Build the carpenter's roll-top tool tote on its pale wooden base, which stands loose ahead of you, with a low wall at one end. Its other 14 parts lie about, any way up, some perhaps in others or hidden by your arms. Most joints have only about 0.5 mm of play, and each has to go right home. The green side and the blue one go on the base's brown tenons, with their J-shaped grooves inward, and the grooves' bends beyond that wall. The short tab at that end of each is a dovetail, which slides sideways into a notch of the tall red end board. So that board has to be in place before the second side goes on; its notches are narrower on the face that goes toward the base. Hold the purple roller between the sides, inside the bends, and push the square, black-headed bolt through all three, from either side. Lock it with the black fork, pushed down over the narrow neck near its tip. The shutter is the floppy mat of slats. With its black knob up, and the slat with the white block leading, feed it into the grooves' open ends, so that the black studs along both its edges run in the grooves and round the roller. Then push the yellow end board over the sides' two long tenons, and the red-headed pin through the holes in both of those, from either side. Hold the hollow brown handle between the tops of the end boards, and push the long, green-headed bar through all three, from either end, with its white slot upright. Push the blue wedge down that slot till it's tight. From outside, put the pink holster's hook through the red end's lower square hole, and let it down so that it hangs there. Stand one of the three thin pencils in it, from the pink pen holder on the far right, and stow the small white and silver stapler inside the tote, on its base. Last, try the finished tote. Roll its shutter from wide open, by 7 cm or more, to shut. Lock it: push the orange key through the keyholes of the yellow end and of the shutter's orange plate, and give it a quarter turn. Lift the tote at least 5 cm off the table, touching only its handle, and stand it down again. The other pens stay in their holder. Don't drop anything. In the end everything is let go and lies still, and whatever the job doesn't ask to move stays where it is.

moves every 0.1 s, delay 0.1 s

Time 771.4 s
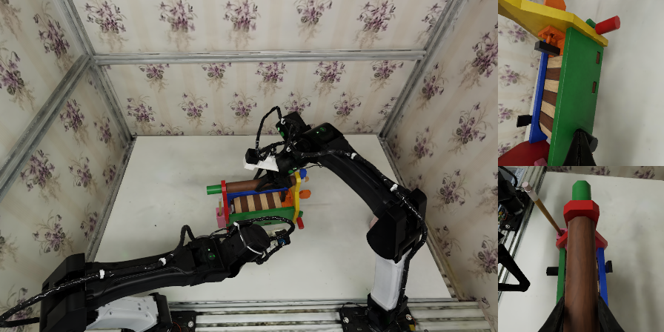C550 R507654368430571489486500599029 L508673344534558574525570433000

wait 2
R500508502
R501514502
R501521502
R500523502
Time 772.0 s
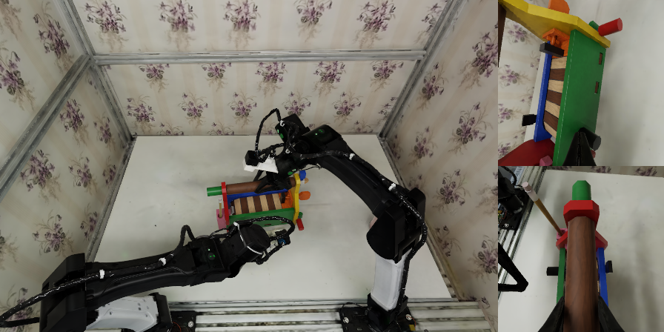C550 R507658368430571489486502599029 L508673344534558574525570433000

R500520502
R499516503504500502490
R499512503505500503490
R499508503505500503490
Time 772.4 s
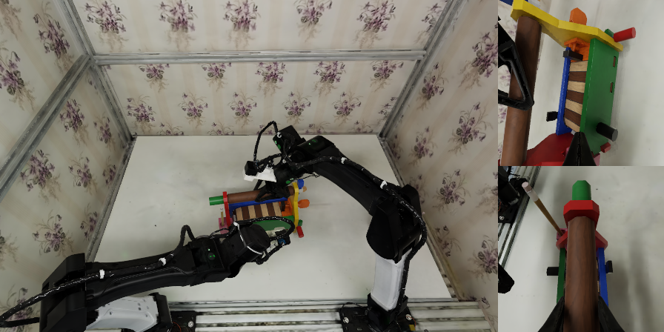C550 R508670368432572486486505599029 L508673344534558574525570433000

R499501502505500503490
R500497502505500502490
R500499501503500501490
R501500500
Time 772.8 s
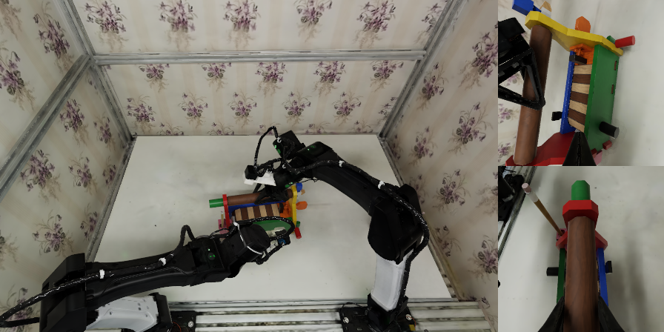C550 R507672369430571488485502599029 L508673344534558574525570433000

R502502499
R502504499
R502504499
R501504500
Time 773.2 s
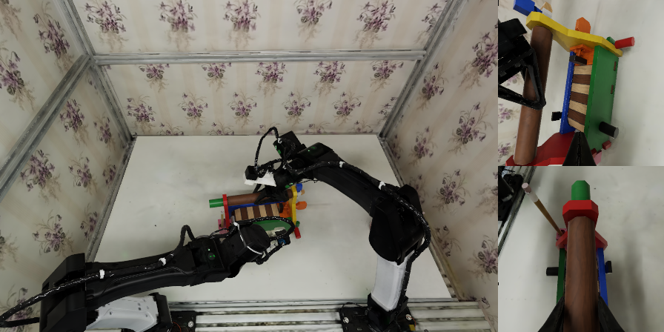C550 R507672369430571489485501599029 L508673344534558574525570433000

R501504500
R501504500
R502504500
R502504500
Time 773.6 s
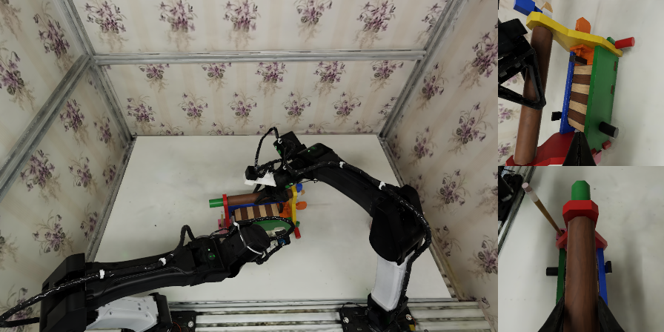C550 R507672369430570489485501599029 L508673344534558574525570433000

R501503500500500499527
R501503500500500499527
R503506499499501497519
R508519498496502492500
